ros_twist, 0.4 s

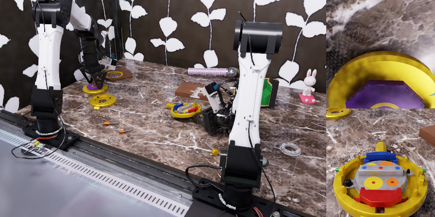R 298 -89 36, 32 90 -30, 94 -34 0, 35. L 350 425 27, 1 0 -100, -35 -94 0, 81. Camera -500 -400 527, 76 44 -48, 49 -87 -1

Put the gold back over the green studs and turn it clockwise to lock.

right_twist: {linear: {x: 0.000, y: 0.000, z: 0.000}, angular: {x: 0.00, y: 0.00, z: 0.00}}
right_gripper: {position: 0.020}
left_twist: {linear: {x: -0.001, y: -0.004, z: 0.040}, angular: {x: 0.04, y: -0.09, z: 0.02}}
left_gripper: {position: 0.052}
